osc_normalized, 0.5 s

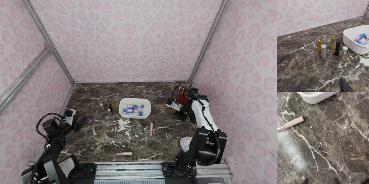R 287 -315 153, 18 29 -94, 84 -53 -1, 36. L 285 311 148, 83 -49 -26, -50 -86 2, 49. Camera -115 -56 885, 64 -1 -77, -1 -100 1

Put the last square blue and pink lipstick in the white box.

done
